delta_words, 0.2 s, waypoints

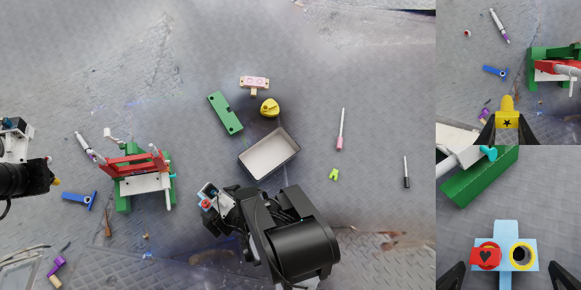R -6 841 148, -54 70 47, 65 0 76, 93. L -365 609 159, -2 96 27, 99 -2 15, 25. Camera 875, 0 93 36, 100 0 0

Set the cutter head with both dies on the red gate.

R left 4 down 8 away 4 tipnear 1 cw 1 L right 0 close 25
